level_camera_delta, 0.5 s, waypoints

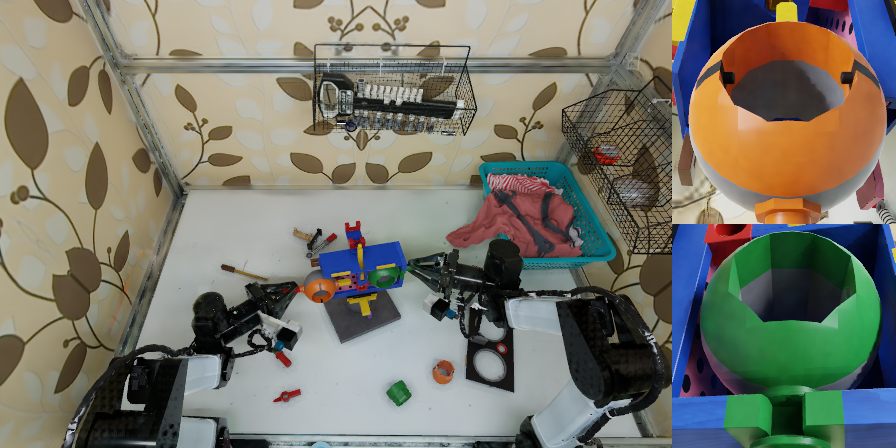R 161 733 472, -94 10 33, -5 -99 16, 16. L -105 736 420, 78 9 62, 3 98 -18, 10. Camera 893, -1 78 63, 100 2 0

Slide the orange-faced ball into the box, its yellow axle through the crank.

R500500500500500500497 L511497508500499500490
